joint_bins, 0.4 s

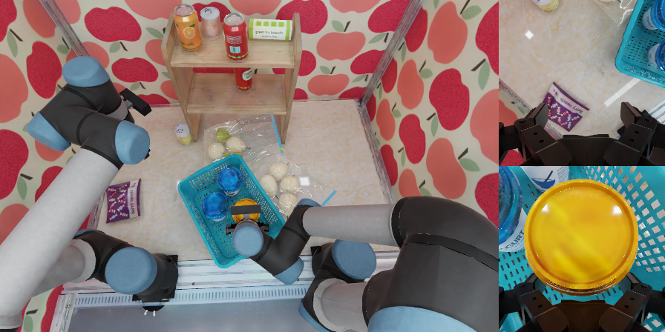R joints -128 -94 155 -165 -107 49, 146 -16 50, 38 0 -93, 1 -100 1, 85. L joints -204 -116 116 -89 -89 18, 334 305 300, -2 2 -100, -67 -74 -1, 85. Camera -104 -21 967, 47 -1 -88, -6 -100 -1

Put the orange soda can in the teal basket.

129 92 112 188 138 132 254 128 128 128 128 128 128 255
